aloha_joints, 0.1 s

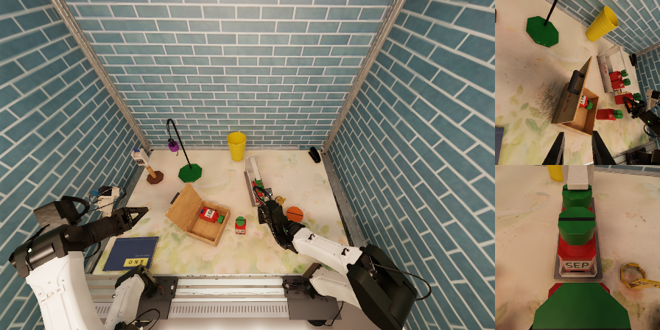R joints 39 71 26 7 22 17, 297 -147 94, 80 17 -58, 20 -98 -1, 46. L joints 36 45 61 -78 49 9, 186 284 270, 70 -42 -57, -1 -81 58, 26. Camera -58 -60 801, 64 -1 -77, -1 -100 1
[0.637, 0.782, 1.066, -1.362, 0.856, 0.156, 0.28, 0.681, 1.247, 0.447, 0.128, 0.380, 0.290, 0.48]

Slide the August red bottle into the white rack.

[0.637, 0.782, 1.066, -1.362, 0.856, 0.156, 0.27, 0.652, 1.340, 0.498, 0.168, 0.375, 0.269, 0.36]
